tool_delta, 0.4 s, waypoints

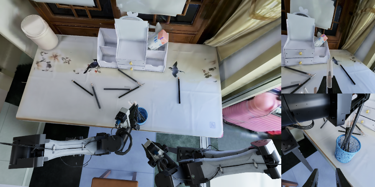R 27 719 -7, -64 42 64, 71 -1 71, 30. L -21 654 147, 41 -2 91, 89 -21 -40, 10. Camera 885, 0 95 30, 100 0 0

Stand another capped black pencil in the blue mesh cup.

R500500500500500500499 L459497493501499503494
